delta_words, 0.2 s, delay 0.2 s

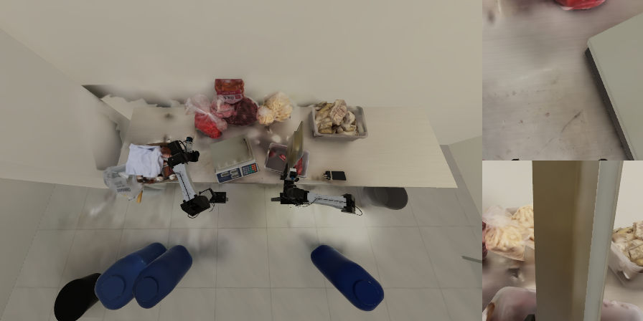R 278 824 214, 17 0 99, 98 -10 -17, 33. L -336 855 309, 7 87 48, 99 -1 -13, 50. Camera 1085, -3 96 29, 100 3 0

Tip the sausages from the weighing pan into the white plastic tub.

R left 28 down 16 away 3 tipnear 1 ccw 8 tipright 7 close 33 L right 0 tipaway 0 open 1
